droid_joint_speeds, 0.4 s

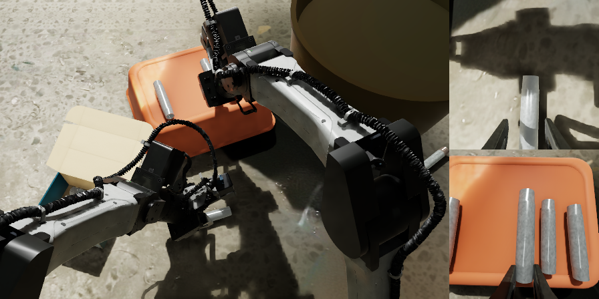R joints 26 120 104 -38 3 3, 493 3 147, 54 21 -81, 38 -92 1, 19. L joints -26 91 39 -13 23 40, 260 35 29, 19 -52 -84, -94 -33 0, 39. Camera 0 4 720, 51 -2 -86, -1 -100 1

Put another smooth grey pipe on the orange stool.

[0.00, 0.00, 0.00, 0.00, 0.00, 0.00, 1.00, 0.00, 0.00, 0.01, -0.01, 0.00, 0.02, 0.58]
